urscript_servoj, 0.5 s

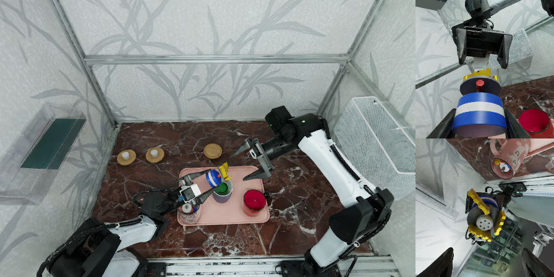R joints 23 97 104 -85 -61 65, 242 -47 321, -24 85 -47, -68 -50 -54, 75. L joints -34 74 16 78 30 18, 227 42 268, 37 -89 27, -76 -46 -46, 54. Camera -116 57 889, 64 -1 -77, -1 -100 0
servoj([0.3973, 1.6927, 1.8217, -1.4841, -1.0573, 1.1289]) # right
rq_move(55) # right
servoj([-0.5854, 1.2965, 0.2837, 1.3595, 0.5294, 0.3154]) # left
rq_move(112) # left

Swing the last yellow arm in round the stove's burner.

servoj([0.3989, 1.6961, 1.8283, -1.4190, -1.0308, 1.1413]) # right
rq_move(54) # right
servoj([-0.5854, 1.2965, 0.2837, 1.3606, 0.5294, 0.3154]) # left
rq_move(220) # left
